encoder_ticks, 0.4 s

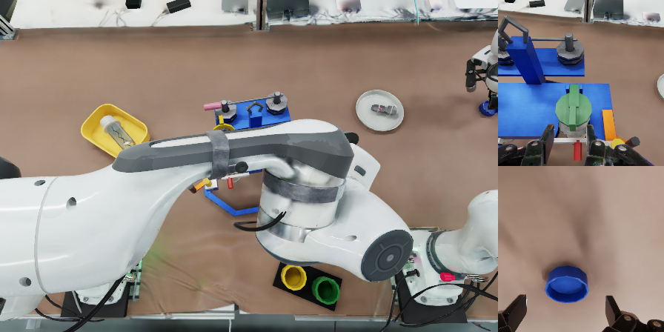R joints 107 -57 -119 -104 -86 105 -50, 551 -870 59, -13 -47 -87, 96 -27 0, 84. L joints -91 13 7 -96 37 103 -107, 203 -80 356, 64 12 -76, 17 -99 -1, 36. Camera -14 30 934, 33 2 -94, 0 -100 -2
3271,1405,691,866,1070,3240,1480,84,1012,2197,2124,956,2469,3220,833,36

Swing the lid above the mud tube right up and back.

3271,1376,645,876,1031,3275,1483,85,1040,2206,2128,917,2481,3277,827,36
